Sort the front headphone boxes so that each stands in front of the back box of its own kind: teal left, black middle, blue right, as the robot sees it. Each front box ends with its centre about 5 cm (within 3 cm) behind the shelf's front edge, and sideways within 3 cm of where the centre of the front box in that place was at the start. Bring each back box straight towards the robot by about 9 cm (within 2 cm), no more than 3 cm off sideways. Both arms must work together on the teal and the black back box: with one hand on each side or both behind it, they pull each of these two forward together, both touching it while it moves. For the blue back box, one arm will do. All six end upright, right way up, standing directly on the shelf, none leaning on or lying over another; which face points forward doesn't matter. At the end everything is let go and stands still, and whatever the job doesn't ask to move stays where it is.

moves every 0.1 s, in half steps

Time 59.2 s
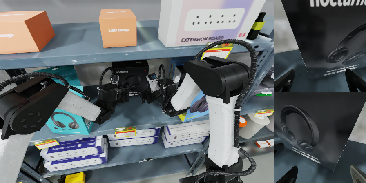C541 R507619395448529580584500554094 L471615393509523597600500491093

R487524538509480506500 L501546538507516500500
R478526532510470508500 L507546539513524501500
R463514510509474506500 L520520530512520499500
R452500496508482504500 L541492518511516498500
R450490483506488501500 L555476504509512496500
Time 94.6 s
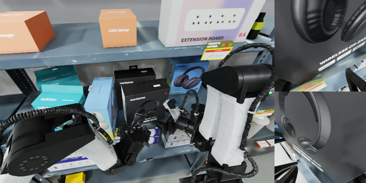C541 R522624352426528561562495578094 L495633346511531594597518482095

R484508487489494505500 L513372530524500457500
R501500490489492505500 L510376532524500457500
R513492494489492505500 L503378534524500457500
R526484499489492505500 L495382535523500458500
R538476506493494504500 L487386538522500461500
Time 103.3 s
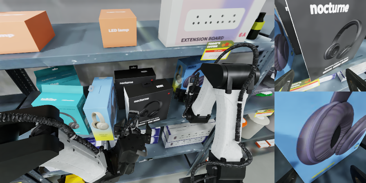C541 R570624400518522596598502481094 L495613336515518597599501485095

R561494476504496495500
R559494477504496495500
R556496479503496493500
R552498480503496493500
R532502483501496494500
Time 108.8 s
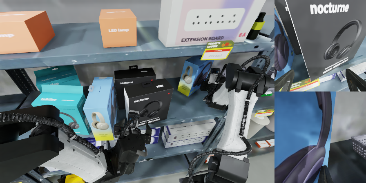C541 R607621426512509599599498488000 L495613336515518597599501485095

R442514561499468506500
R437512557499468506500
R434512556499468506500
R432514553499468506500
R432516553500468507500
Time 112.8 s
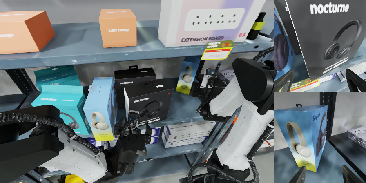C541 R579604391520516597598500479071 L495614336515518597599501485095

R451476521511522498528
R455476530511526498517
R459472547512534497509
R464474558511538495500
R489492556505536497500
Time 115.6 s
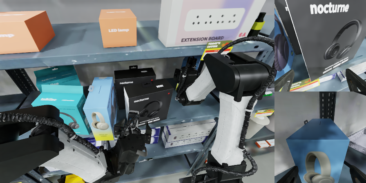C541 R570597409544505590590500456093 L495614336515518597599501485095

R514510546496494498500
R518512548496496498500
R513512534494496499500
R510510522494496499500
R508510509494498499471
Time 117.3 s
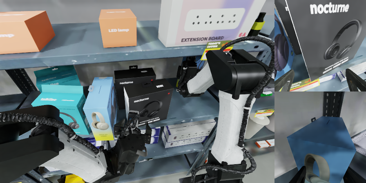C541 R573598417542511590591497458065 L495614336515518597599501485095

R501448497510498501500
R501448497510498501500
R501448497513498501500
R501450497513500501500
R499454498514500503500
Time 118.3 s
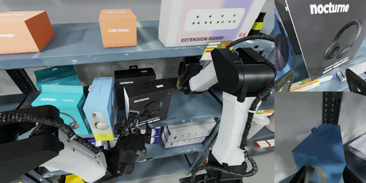C541 R573591416541508591591498459064 L495614336515518597599501485095

R498502501
R498504501
R498506501
R498506501
R498508501
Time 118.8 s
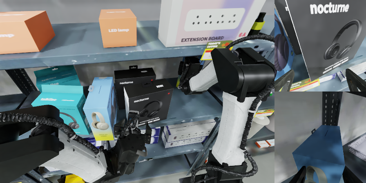C541 R573590416541506591591499459064 L495614336515518597599501485095

R498508501
R498508501
R498510501
R498510501
R498510501
R498510501
R498510501
R493512497497502499506
R490516492497504499506
R488520493497506499515
R485524496497508499512
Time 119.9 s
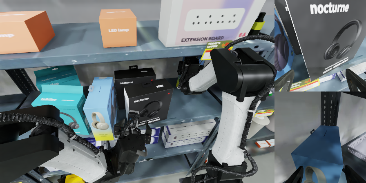C541 R573590416543506590590499457077 L495614336515518597599501485095

R483530500497508499516
R482528502497510499510
R487524502498510501508
R487522499498512501500
R489524498498512501500
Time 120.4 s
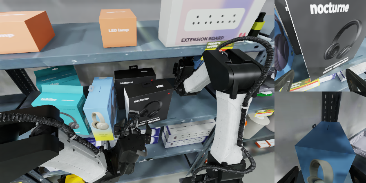C541 R571594417548506587588498452092 L495614336515518597599501485095

R489526498498514501500
R492522496498510501500
R496516493498508501500
R498510494
R497508495
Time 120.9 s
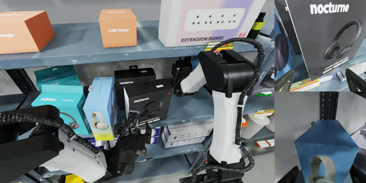C541 R570596417552506585585499448092 L495614336515518597599501485095

R495510496
R492512496
R493512497
R495512496
R498510497
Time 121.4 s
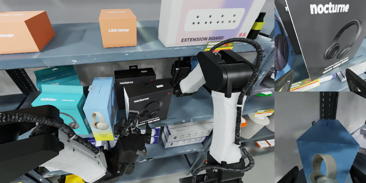C541 R569597417553506585585499447092 L495614336515518597599501485095

R501508497
R501506497
R501506497
R499506498
R501506497
R501506497
R499506498
R499506498
R501506497
R501506497
R501506497
R499506498
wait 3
R503504508
R506504513500504500500
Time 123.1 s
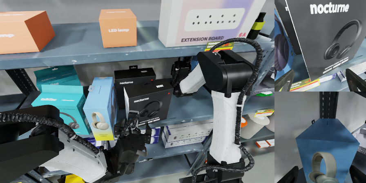C541 R569597417553507585585499447092 L495614336515518597599501485095

R511504519500506500500
R514496524502510499500
R519484528504512499500
R521478527506512501500
R526482524506512501500
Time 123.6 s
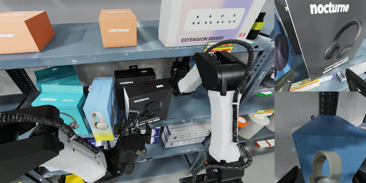C541 R570600420556508582583497444092 L495614336515518597599501485095

R526484524503510501500
R520484523503508501500
R517484518
R513484515506502501472
R512484514506502501472
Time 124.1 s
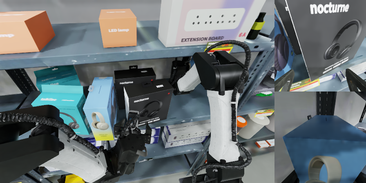C541 R572600421560508580580497440082 L495614336515518597599501485095

R510484515506500501483
R510484515506500501487
R510484515506500501487
R512484514506500501487
R508468509
R507450503
R506438498
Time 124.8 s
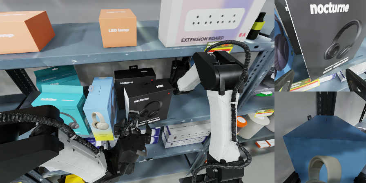C541 R572600421560508580580497440078 L495614336515518597599501485095

R506424494
R506426494
R505428497507500500490
R506432498512500499490
R504432499513500501490
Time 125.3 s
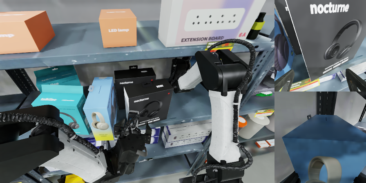C541 R572599420560511579580495440078 L495614336515518597599501485095

R504432499513500501490
R504432499513500501490
R504434499514500500490
R504438502516500502490
R502442503518500502490
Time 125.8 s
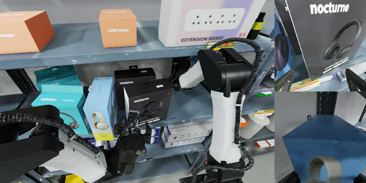C541 R572598420560513579580492441078 L495614336515518597599501485095

R503446505518500502490
R502452506518500502490
R501464504516500502490
R501476504513500501490
R499482503510500501490
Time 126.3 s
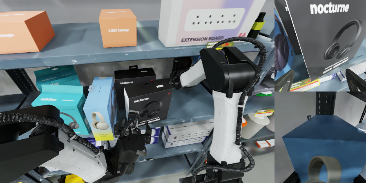C541 R572592420559509580581497441077 L495614336515518597599501485095

R499490503507500500490
hold
hold
hold
R500504500
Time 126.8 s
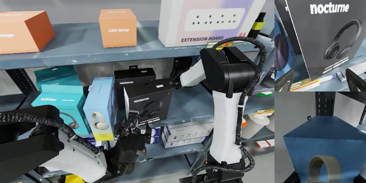C541 R572591420559507580581498441077 L495614336515518597599501485095

R500506500
R500506500
R500508500
R500508500
R500508500
R500508500
R499512474497498499490
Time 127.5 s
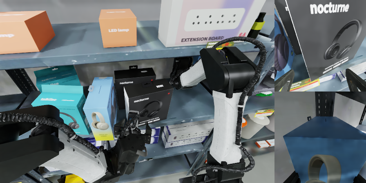C541 R572590420559506580581499441077 L495614336515518597599501485095

R499514448497494499490
R496518411496490501490
R495518388494488499490
R488510382497488499490
R482508384500486500490
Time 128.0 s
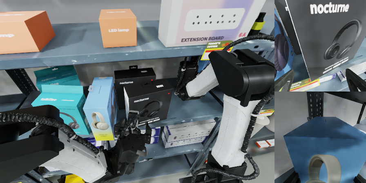C541 R574591403558506582582499442077 L495614336515518597599501485095

R478514385500488500490
R468520384497488499490
R463524388494490499490
R467526387494492499490
R479528404494498499490
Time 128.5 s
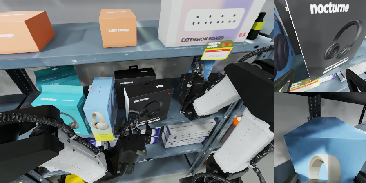C541 R569591382551504586586501449077 L495614336515518597599501485095

R489534419492504498490
R496534447492504498490
R500536464489504498490
R502538474489504498490
R500542478489502498490
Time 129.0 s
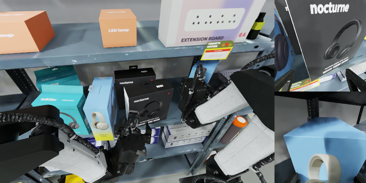C541 R568590376552502585585502448077 L495614336515518597599501485095

R498560479489502498490
R497580481486500497490
R497586481482500495490
R498578479481500496490
R497554481486500497490
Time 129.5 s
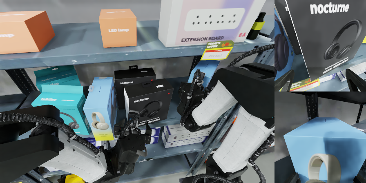C541 R568596375553503585585502447077 L495614336515518597599501485095

R497542481489500498490
R497546481486500497517
R497550481482498495517
R497556481479498495513
R497570481471498493500
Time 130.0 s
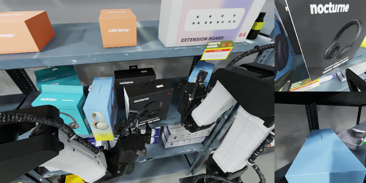C541 R568591375553496585585509448093 L495614336515518597599501485095

R498576482467498491500
R499566488470500491500
R492538481476500492500
R485512471479500495500
R484496465485500496500
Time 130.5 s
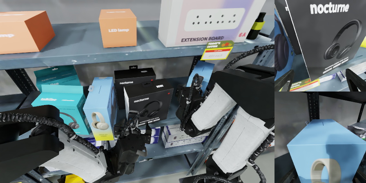C541 R565597371551503586586502449093 L495614336515518597599501485095

R490484468492502498500
R507500464491504497500
R521514457487504495500
R514512457487504495500
R502502463491502497500
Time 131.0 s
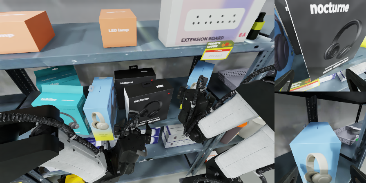C541 R566594364551504586586502449093 L495614336515518597599501485095

R494502477491502497500
R500512486489502495500
R506516491489504495500
R506516494489502495500
R504514495489502495500
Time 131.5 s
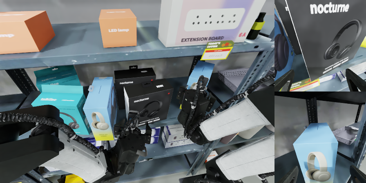C541 R565593362552504586586502448093 L495614336515518597599501485095

R504514495491502497500
R502510496493500497500
R502504499
R502502499
hold
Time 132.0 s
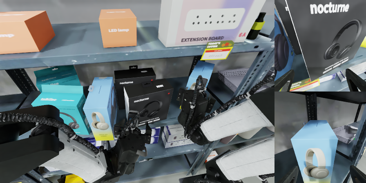C541 R565595362552506585585499448093 L495614336515518597599501485095

hold
hold
hold
R507508496495490503495
R515518490488482508495
R519528485482472510483
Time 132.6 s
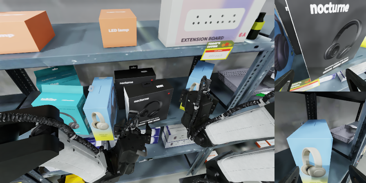C541 R568594360550508586587500450086 L495614336515518597599501485095

R515540487477468508485
R505558489468462507481
R499566491464458507488
R495566489464456507485
R491564489465454509490
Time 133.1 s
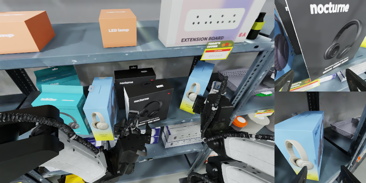C541 R575599356536520591593501463058 L495614336515518597599501485095

R487564487466454506486
R484562487466452503490
R484556487471452503486
R485552488475450502490
R486544493483450500484
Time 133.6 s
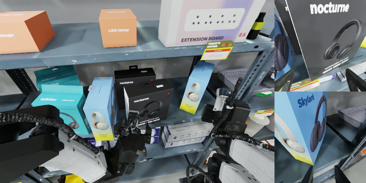C541 R580609352520538590598501478035 L495614336515518597599501485095

R487538499489446498488
R486534507496446498481
R489516519508444494487
R490490536522444490485
R498472547533448485491
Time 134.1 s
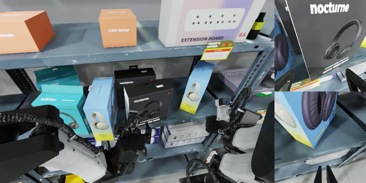C541 R581624349498552585599510496009 L495614336515518597599501485095

R502454561544450483491
R508446569547454480500
R505448572550458481500
R502452568548460482500
R497460564548464485500
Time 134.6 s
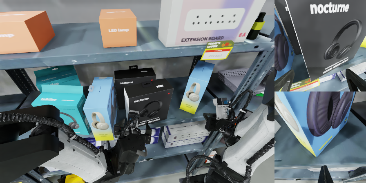C541 R580627356479542588598512518000 L495614336515518597599501485095

R496460563546468486500
R491464559544472487500
R486464555542474491500
R470464549533478492500
R459464542526484492500
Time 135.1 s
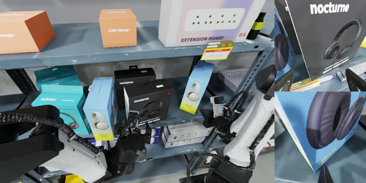C541 R578627365467527590594507532000 L495614336515518597599501485095

R451464538520490491500
R454476536512498492500
R458486531506504494500
R460492530501506494500
R464492532502508496500
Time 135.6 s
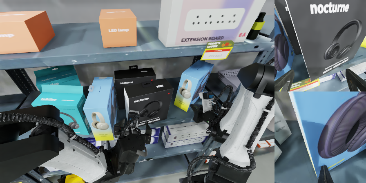C541 R567625370464526589593503536000 L495614336515518597599501485095

R466488535504510495500
R471484536505510497500
R480480538507510496500
R493478533509510496500
R503476527509508496500
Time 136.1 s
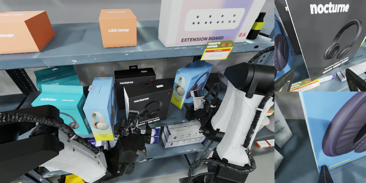C541 R560626373467530590594503533000 L495614336515518597599501485095

R513474515511506498500
R519470507512502497500
R527464494512502497500
R530460480511500498500
R523448470509496499500
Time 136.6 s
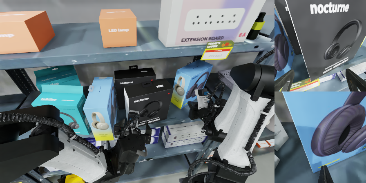C541 R565622372472527592596502528000 L495614336515518597599501485095

R513440465509490499500
R508446454506488498500
R504464442499488498500
R503496433492490498500
R499514431487490499500
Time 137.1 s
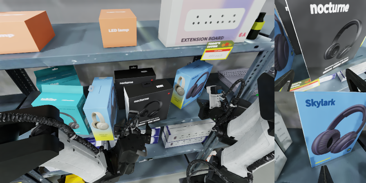C541 R570610363474522594596499527000 L495614336515518597599501485095

R491524451487488499500
R485522471490488499500
R482516488494488499500
R488510493497490499500
R491504497501492497500
